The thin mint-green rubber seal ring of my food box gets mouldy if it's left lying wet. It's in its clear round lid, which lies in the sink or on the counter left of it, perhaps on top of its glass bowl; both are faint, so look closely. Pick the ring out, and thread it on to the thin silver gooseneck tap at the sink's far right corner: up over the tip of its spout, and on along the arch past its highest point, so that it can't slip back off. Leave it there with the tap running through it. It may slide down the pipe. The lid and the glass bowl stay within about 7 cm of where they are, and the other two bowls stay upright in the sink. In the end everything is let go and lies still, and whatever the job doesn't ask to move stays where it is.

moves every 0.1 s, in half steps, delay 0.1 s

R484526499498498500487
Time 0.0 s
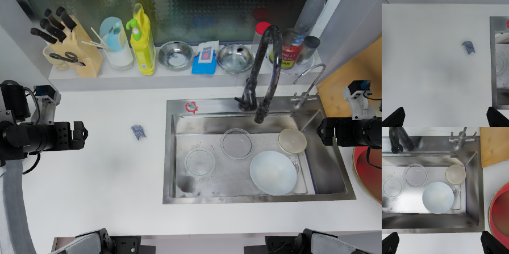C562 R598642323499588547600500502095 L422640321499588548600499502095

R470552496498498500487
R459572493498498500492
R468544495
R473536502509502498486
R470540508509502496486
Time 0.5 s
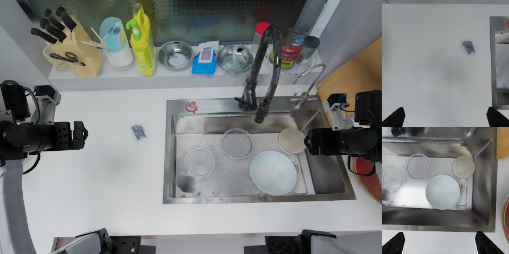C562 R592654321497591542600501505079 L422640321499588548600499502095

R461562502505500497492
R471542504
R474540507507504497486
R470542508509504498486
R458560503507500497492
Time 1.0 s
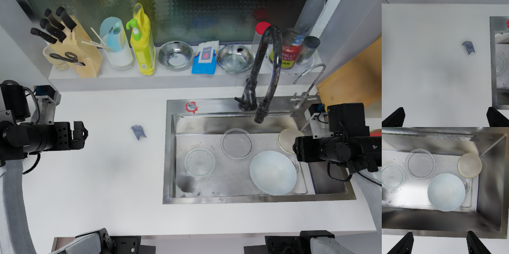C562 R585665320497591541600500508058 L422640321499588548600499502095

R472542504506502499500
R474540509506504499486
R469542512508504500486
R456560507504502499492
R468544505
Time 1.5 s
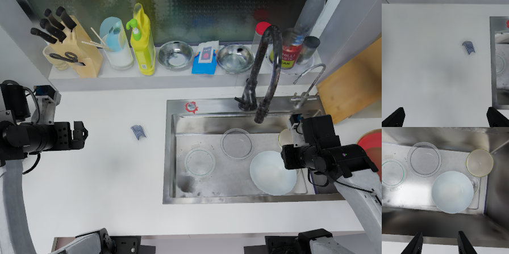C562 R577678319497592540599499511041 L422640321499588548600499502095

R469544512504504499486
R464550515504504499486
R453568510500502498492
R467552509
R468548515502504498491
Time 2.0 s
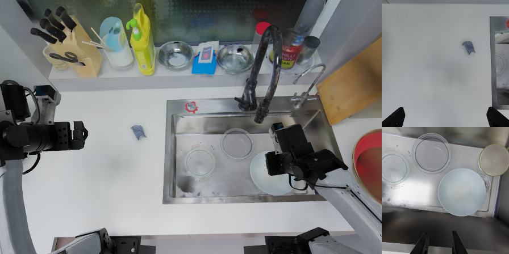C562 R568690319497593538599498514027 L422640321499588548600499502095

R463548519504504499491
R449564517500500498495
R464550513
R463546520500502498500
R459546526500502498500
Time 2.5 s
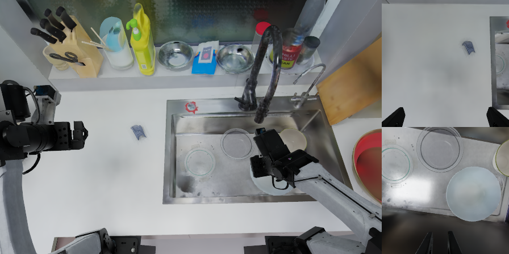C562 R561701320497594535599497516019 L422640321499588548600499502095

R447560527497500497500
R460544524
R455532535500502500500
R449528546502502502500
R438540550498500502500
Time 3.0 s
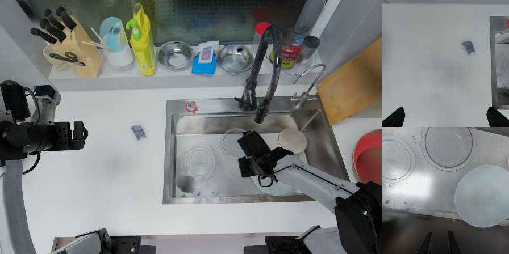C562 R553712323499596529598496518019 L422640321499588548600499502095

R454534533
R456536531496500501500
R451536536494498501500
R439548546489496502500
R452540530491496502500
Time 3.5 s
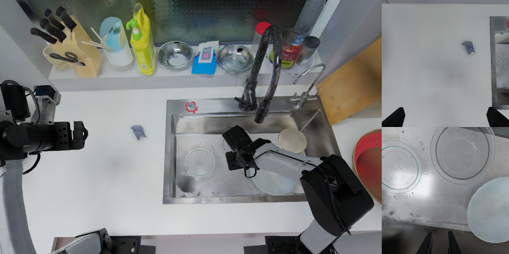C562 R544721331499597526598496519019 L422640321499588548600499502095

R458542525489498502500
R456544525488496499500
R445556537484496499500
R461546520484496497500
R471550512482496496500
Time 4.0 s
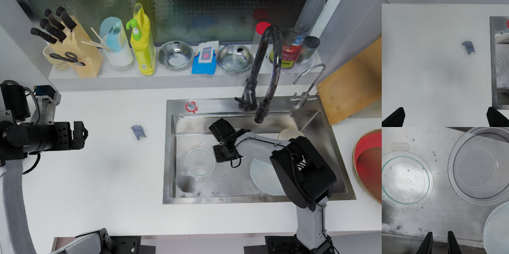C562 R534731340498598521598498521019 L422640321499588548600499502095

R472554514480496496500
R464566525479494495500
R475556513482494496500
R485560505480494496500
R491560504479494493500
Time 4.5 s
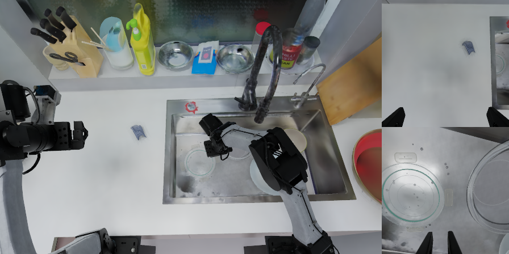C562 R527741347498599513597499523019 L422640321499588548600499502095

R486564515479494495500
R490564508481494494500
R504542493483494494500
R510536490485496495500
R512532492485498495500
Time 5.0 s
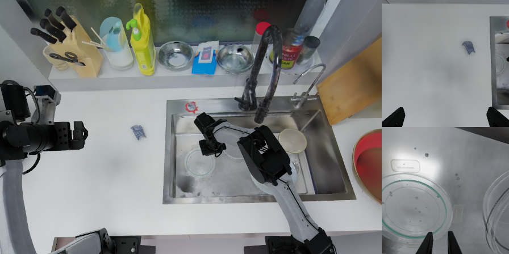C562 R522751351498600507597500526019 L422640321499588548600499502095

R511534498487498495500
R514536493487498493500
R515534487487498493500
R513530488487498493500
R510528492489498495500
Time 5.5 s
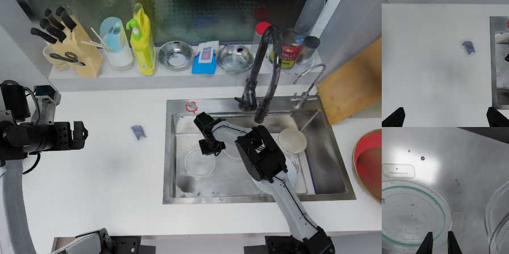C562 R522755352499600504596500526019 L422640321499588548600499502095

R512528492489498495500
R513526488489498495500
R512522490491500496500
R512516490491500496500
R512512492493500496500
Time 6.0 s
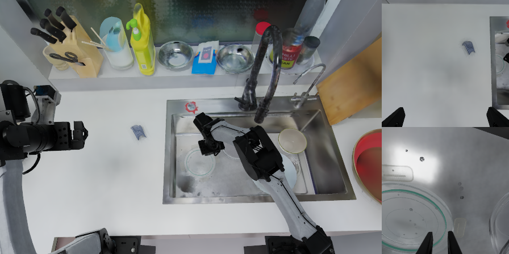C562 R522758353499600502596500527019 L422640321499588548600499502095

R512512492493500496500
R512512492495500497500
R511512494495500497500
R510508494
R505504495
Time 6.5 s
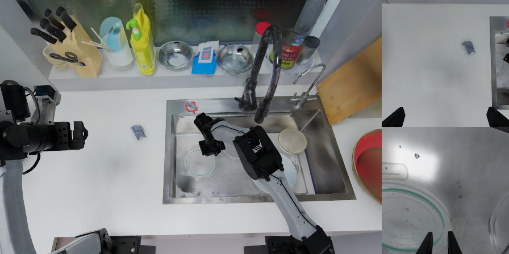C562 R523759352500600499596500527019 L422640321499588548600499502095

hold
hold
hold
R498496489500500500489
R496494481500500500489
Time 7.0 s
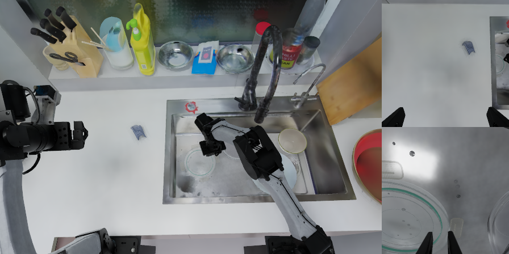C562 R524759352501600498596500527016 L422640321499588548600499502095

R497504477500500500495
R496506481
R489498495
R485498501505500503500
R487502501505500503500
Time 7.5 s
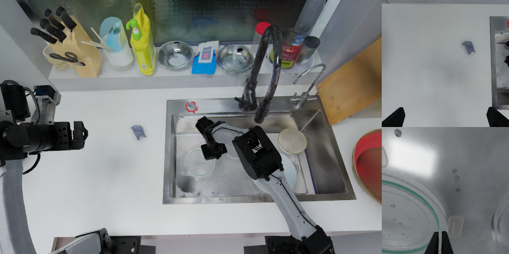C562 R526762349502600496596499527006 L422640321499588548600499502095

R490506500
R490512498
R493518494
R495518493
R496516491
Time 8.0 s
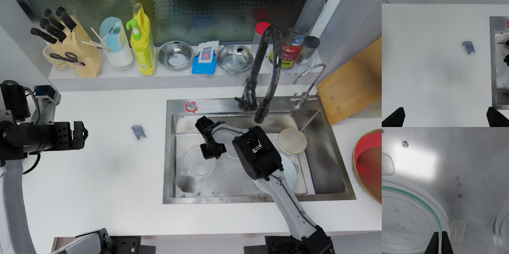C562 R525763350501600498596500527006 L422640321499588548600499502095

R494510490
R493506492
R493506492
R493506492
R495506493
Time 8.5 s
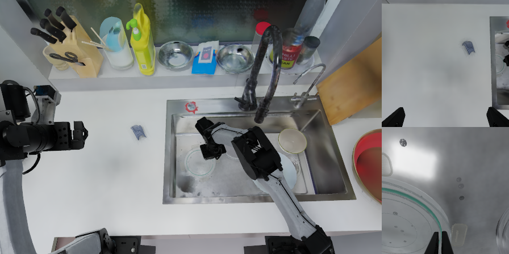C562 R524764350501600499596500528006 L422640321499588548600499502095

R500506492
R503504495
R505502497
hold
hold
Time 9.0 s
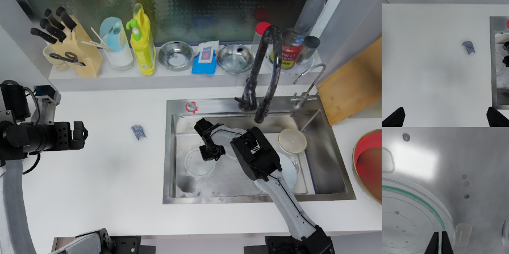C562 R524765349501600498596500527006 L422640321499588548600499502095

hold
R500500502500500500511
R500500502500500500511
R500502502500500500508
R500506502
R500510502
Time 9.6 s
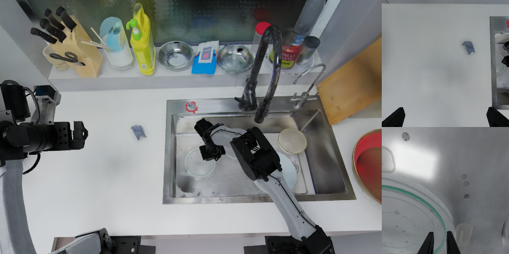C562 R524765348501600498596500527017 L422640321499588548600499502095

R500512502
R497510503502500500505
R496508507502500500505
R496510507
R499512506
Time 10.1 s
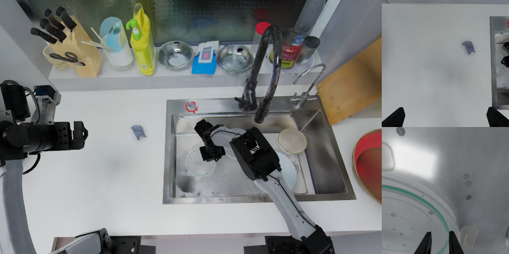C562 R524766348501600498596500527021 L422640321499588548600499502095

R499516506
R500500500500500500500
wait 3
R500500500500500500478
R500500500500500500478
R502502500500500500492
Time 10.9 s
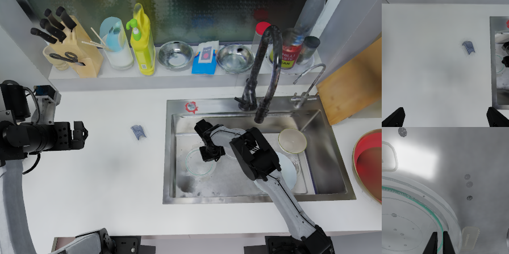C562 R524766348501600498596500527006 L422640321499588548600499502095

hold
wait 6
R500472498
R502444498
R512410490515504499497
R519380490531508499497
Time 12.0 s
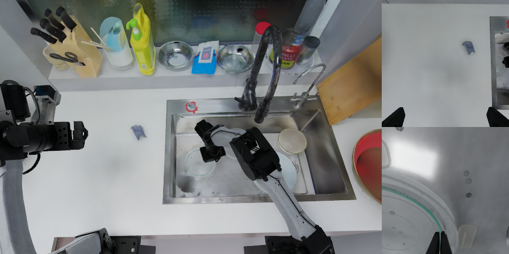C562 R525766346502600497596499527004 L422640321499588548600499502095

R524352503549512501497
R514342530564514506497
R522350540570516507497
R538362539570518507497
R553370536569518505497
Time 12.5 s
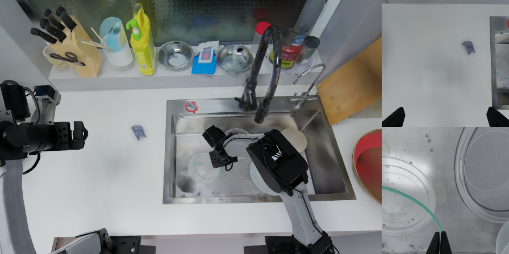C562 R536746338507598517597490520004 L422640321499588548600499502095

R559368538569518505497
R564364543571520505497
R568360546571520505497
R578360548571522505497
R582358547571522505497
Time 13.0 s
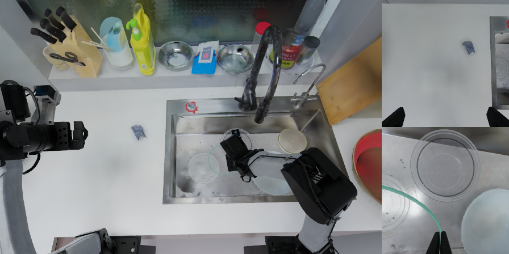C562 R551728336511588546598484508004 L422640321499588548600499502095

R584356547569522503497
R585352550567520501497
R584346553567520501497
R584344553566520498497
R582340557564520498497
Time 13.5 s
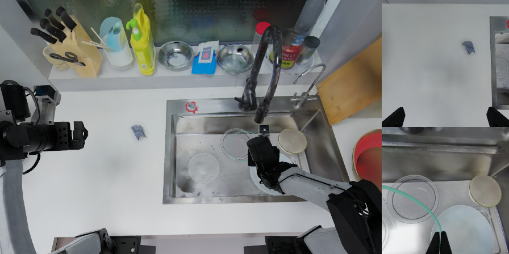C562 R569707340519568571598485489004 L422640321499588548600499502095

R579338560562520497497
R572336565562520497497
R567336568562520497497
R541368554549514499497
R535352565551514499497
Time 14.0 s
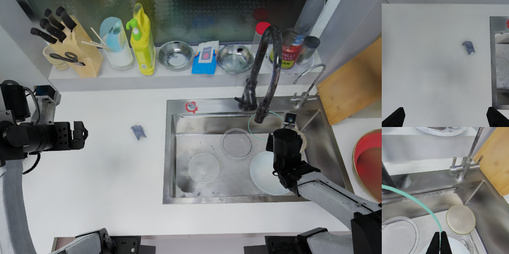C562 R585688349531546583595487472004 L422640321499588548600499502095

R533338575556516498497
R527358563549514501497
R532356567551516499497
R534356569551518499497
R528372559543516499497
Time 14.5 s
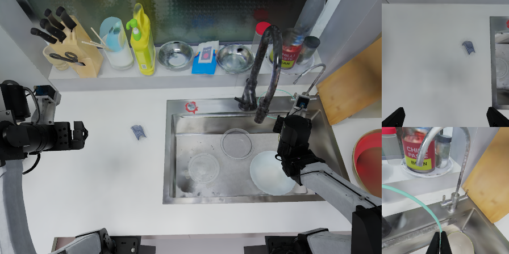C562 R590672360538528588592492463003 L422640321499588548600499502095

R517394536537510500497
R508420512526506502497
R507436506522504501497
R505442505520502502497
R505442505520502502497
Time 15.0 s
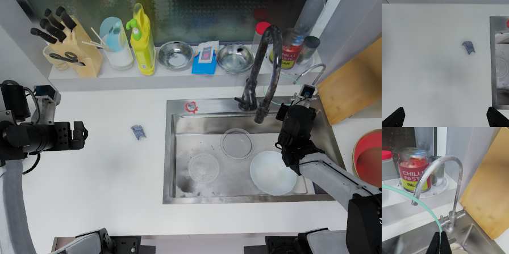C562 R592664366543519588590495458003 L422640321499588548600499502095

R503446505518502502497
R503456503514502501497
R502470498510500502497
R503482497
R501492496
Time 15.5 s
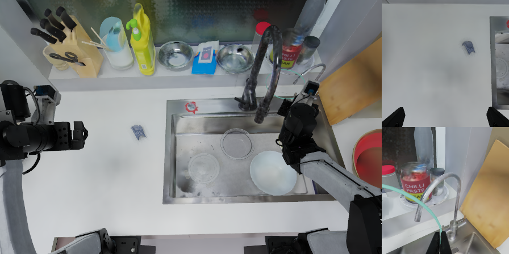C562 R593658367543512589590498457003 L422640321499588548600499502095

hold
R498506502
R498506502
R496506501
R498506502
R498506502
R498506500
R498506500
R498506500
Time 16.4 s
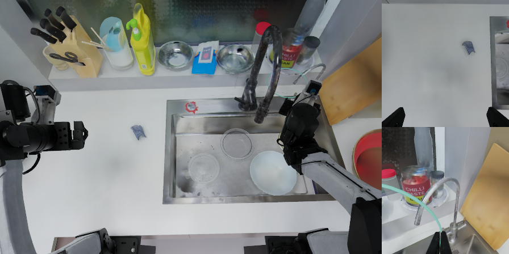C562 R593656367543511590590499457003 L422640321499588548600499502095

R500506500
R500506500
R500504500
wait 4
R526498512491506502497
R554496526482512506497
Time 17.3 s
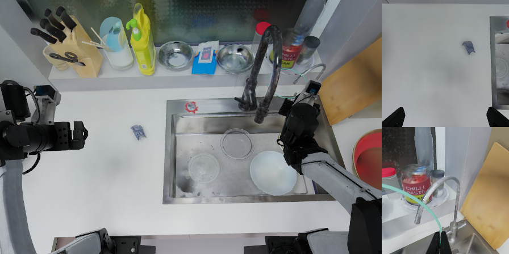C562 R593657367543512589590499457003 L422640321499588548600499502095

R550494525484512507497
R555500529487510505497
R557520529483506502497
R543524526485504503497
R555516530487504503497
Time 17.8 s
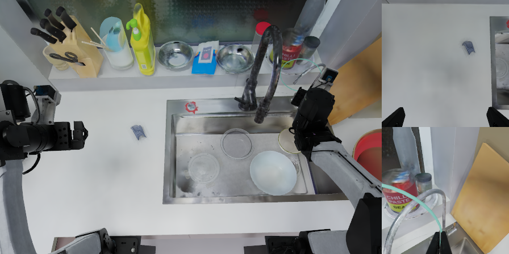C562 R605653371550519585586499450003 L422640321499588548600499502095

R556512533489504506497
R543510530491502504497
R547516529489504506497
R540524525487502505497
R541522529486502507497
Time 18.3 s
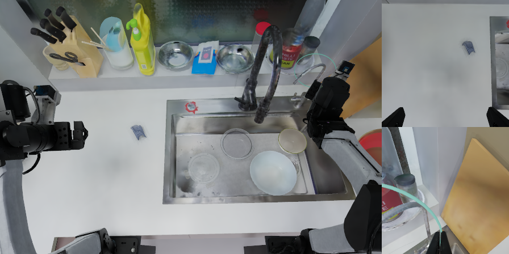C562 R616654376553524581584498446003 L422640321499588548600499502095

R533522519489502506497
R527522516490502506497
R519524514490502506497
R521522517491502504498
R519522516491502504497
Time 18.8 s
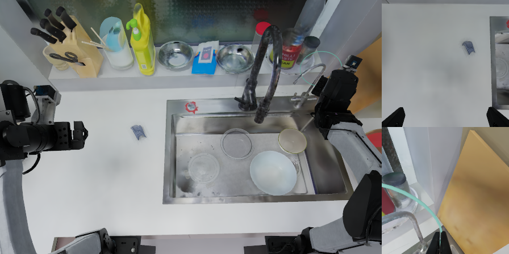C562 R622656379554530579583498444003 L422640321499588548600499502095

R517520514493502505497
R517518514493502505497
R518516512493502505497
R518516512493502505498
R512516509495502503498
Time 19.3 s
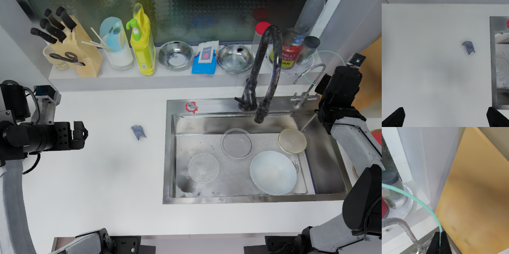C562 R626657380554534577582498443003 L422640321499588548600499502095

R507516508
R503514507
R503512507
R503512507
R501510506
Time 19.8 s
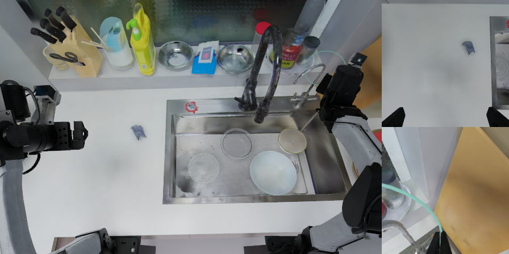C562 R627659381554536576582498443003 L422640321499588548600499502095

R501502504
R502496502
R502494502
R500498500
hold
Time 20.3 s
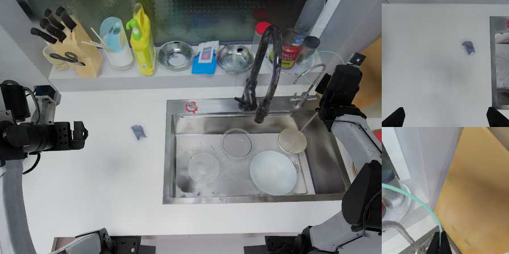C562 R627659382554537576582498443003 L422640321499588548600499502095

hold
hold
R500500500500500500533
R500500500500500500533
R500500500500500500523
hold
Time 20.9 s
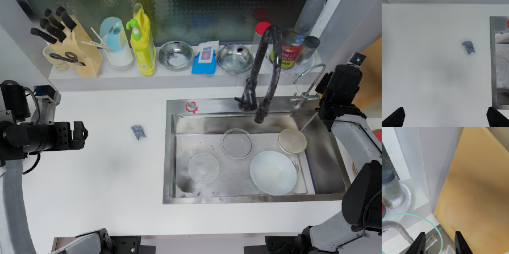C562 R627659382554537576582498443035 L422640321499588548600499502095

hold
hold
R502474482500500500508
R503448466500500500508
R505422450500500500513
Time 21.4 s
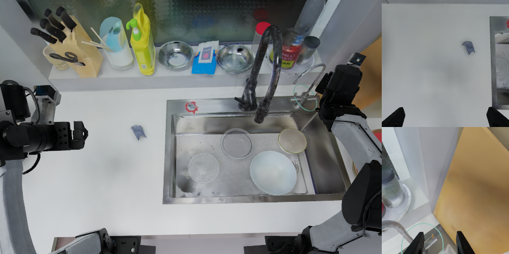C562 R627660381554538575582498443040 L422640321499588548600499502095

R505390442504500499509
R501378439507498497514
R499386438502498498509
R498432454498498500505
R496470471494498499500
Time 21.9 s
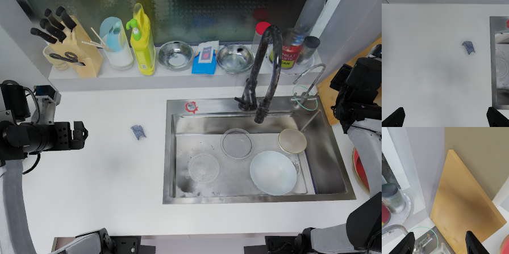C562 R629641372555534576581500441059 L422640321499588548600499502095

R496500483492498500500
R495506487492496498500
R496498489
R496494491
R498492491
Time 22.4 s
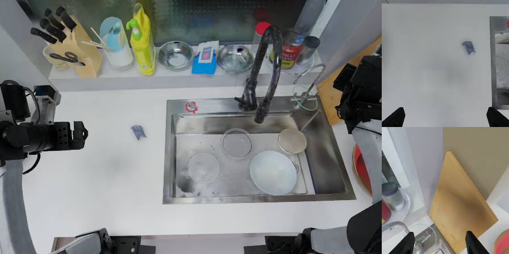C562 R629640371554537575581498442059 L422640321499588548600499502095

R498492491
R497492493
R499496496
hold
R500508500
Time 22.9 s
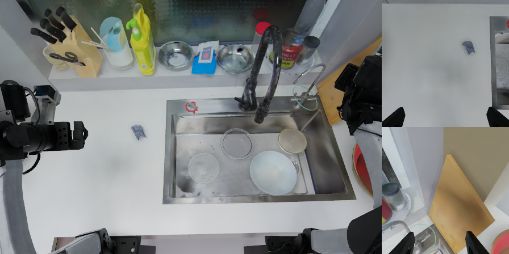C562 R628638369554536576582498443059 L422640321499588548600499502095

R500508500
R500506500
R500504502
hold
hold
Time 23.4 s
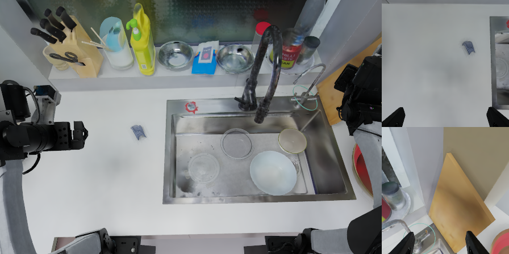C562 R628639369554536576582497443059 L422640321499588548600499502095

hold
hold
hold
hold
hold
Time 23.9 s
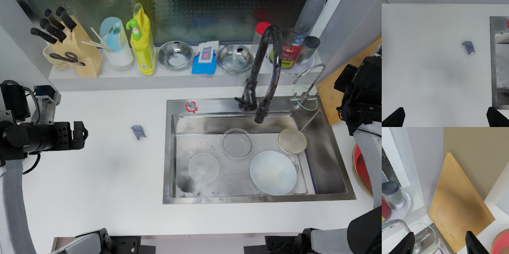C562 R628639369554537576582497443059 L422640321499588548600499502095

hold
hold
hold
hold
hold
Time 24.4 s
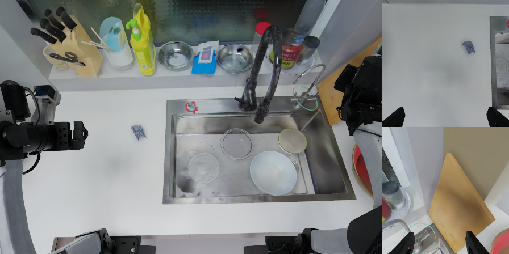C562 R628639369554537576582497443059 L422640321499588548600499502095

done
